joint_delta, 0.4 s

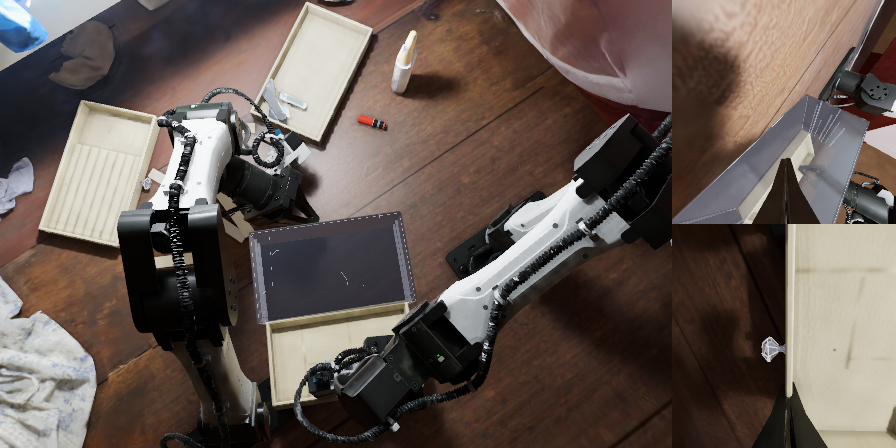R joints 98 83 50 -35 -9 37, -70 57 69, -21 33 -92, 85 -40 -34, 3. L joints -30 125 85 -81 46 22, 199 -2 57, -67 -44 -60, -30 -57 76, 0. Camera 46 56 856, 15 -10 -98, -56 -83 0

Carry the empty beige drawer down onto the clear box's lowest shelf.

R538537544440578515497 L500527515474500500500
